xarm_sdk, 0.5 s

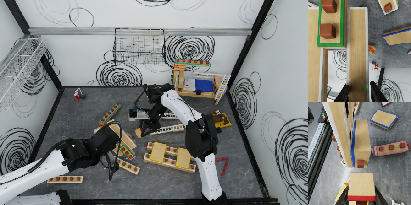R 298 -9 162, -37 55 -75, 93 25 -28, 31. L 234 140 202, 70 -1 -71, -35 87 -36, 31. Camera -131 -49 897, 64 -2 -77, -1 -100 1
right.set_servo_cartesian([298.4, -9.3, 161.5, -159.6, -37.0, 92.7])
right.set_gripper_position(295)
left.set_servo_cartesian([234.3, 140.1, 201.8, -153.4, 37.4, -141.2])
left.set_gripper_position(298)

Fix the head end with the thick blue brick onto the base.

right.set_servo_cartesian([293.3, -1.4, 155.5, -159.4, -34.9, 92.2])
right.set_gripper_position(0)
left.set_servo_cartesian([234.3, 139.1, 203.9, -153.0, 37.5, -140.8])
left.set_gripper_position(0)
